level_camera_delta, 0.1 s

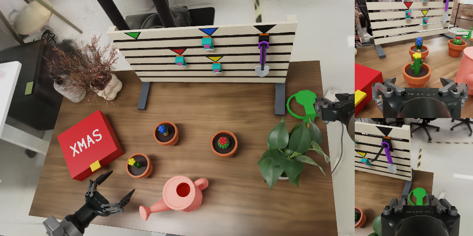R 190 591 273, -4 76 65, 100 0 6, 39. L -378 765 145, 54 42 73, 81 0 -59, 99. Camera 857, -23 89 39, 97 26 0

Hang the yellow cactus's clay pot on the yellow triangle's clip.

R500500500500500500501 L505507507500500501499
